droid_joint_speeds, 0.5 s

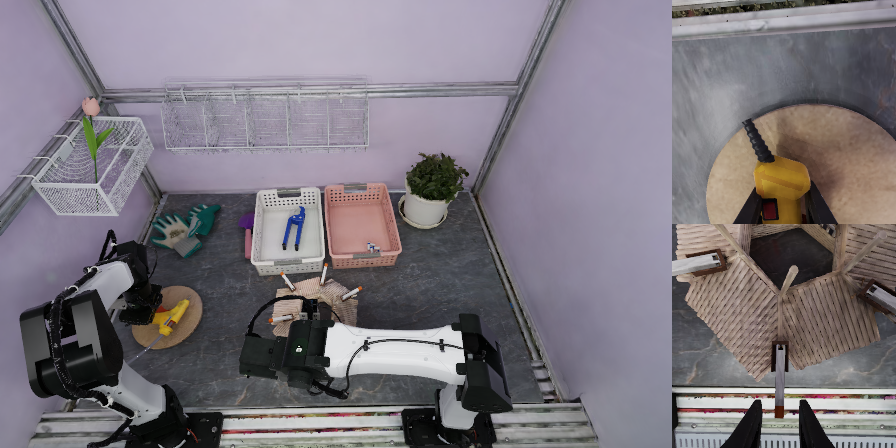R joints 82 96 85 -74 21 82, 100 1 152, 35 3 -94, -2 -100 -4, 28. L joints 20 92 56 -47 -15 -66, 257 440 40, 1 27 -96, 100 -6 -1, 29. Camera -136 -53 874, 64 -1 -77, -2 -100 0

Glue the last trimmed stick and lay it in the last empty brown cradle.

[0.06, -0.19, 0.02, -0.35, 0.01, 0.08, 0.70, 0.00, 0.03, -0.05, 0.09, 0.00, 0.00, 1.00]
